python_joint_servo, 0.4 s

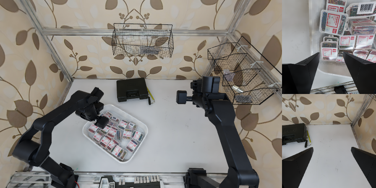R joints -1 71 75 -45 0 0, 356 -313 283, 77 -2 -64, -3 -100 0, 86. L joints -19 97 76 -69 -6 7, 290 225 101, 2 10 -99, -43 -90 -10, 51. Camera -57 -56 791, 64 1 -77, 1 -100 0
right.servo_j([-0.017, 1.234, 1.316, -0.779, 0.006, 0.004])
right.gripper.move(0.086)
left.servo_j([-0.333, 1.700, 1.330, -1.211, -0.108, 0.117])
left.gripper.move(0.051)

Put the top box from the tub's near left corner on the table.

left.servo_j([-0.313, 1.718, 1.289, -1.150, -0.108, 0.137])
left.gripper.move(0.059)
